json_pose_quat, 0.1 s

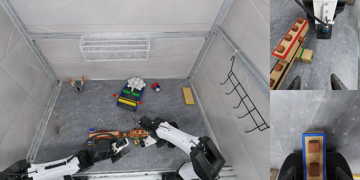R 206 -222 67, 13 -37 -92, 96 29 2, 57. L 152 -6 101, 32 -80 -50, -93 -37 -1, 44. Camera -67 -30 912, 61 -4 -79, -5 -100 2
{"right": {"position": [0.206, -0.222, 0.067], "rotation": [0.164, 0.584, 0.787, -0.111], "gripper": 0.057}, "left": {"position": [0.152, -0.006, 0.101], "rotation": [0.278, 0.717, -0.488, 0.413], "gripper": 0.044}}

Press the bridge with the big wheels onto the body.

{"right": {"position": [0.205, -0.228, 0.054], "rotation": [0.162, 0.581, 0.789, -0.118]}, "left": {"gripper": 0.046}}
